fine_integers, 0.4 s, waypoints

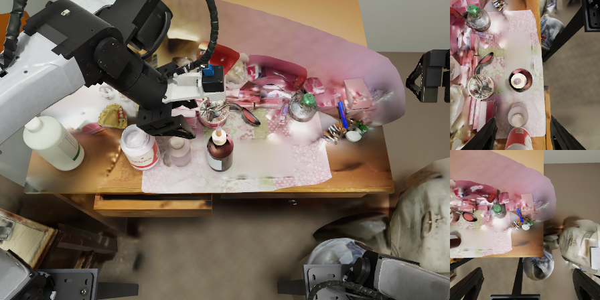R 270 -360 324, 48 -2 -87, -2 -100 1, 93. L 272 16 210, -5 -54 -84, -100 4 4, 58. Camera 1 -25 720, 38 -3 -92, -2 -100 3
26956,-36003,32377,30239,-230,7822,9320,27164,1579,20961,18550,-19009,5041,5797

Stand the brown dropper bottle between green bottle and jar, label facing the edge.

26951,-35997,32386,30238,-231,7827,9320,27827,439,19431,18966,-18940,4953,5766
